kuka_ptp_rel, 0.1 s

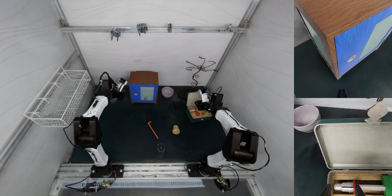R joints -12 87 58 -14 -19 -12, 424 -337 161, 75 17 -63, 18 -98 -5, 31. L joints -1 102 82 -23 31 25, 486 217 209, 63 -53 -56, -64 -77 0, 0. Camera -130 65 883, 64 -1 -77, -1 -100 1

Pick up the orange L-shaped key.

R: PTP_REL {A1 3.70, A2 -1.85, A3 -2.12, A4 -1.29, A5 1.61, A6 2.17}
R: GRIP(29.9)
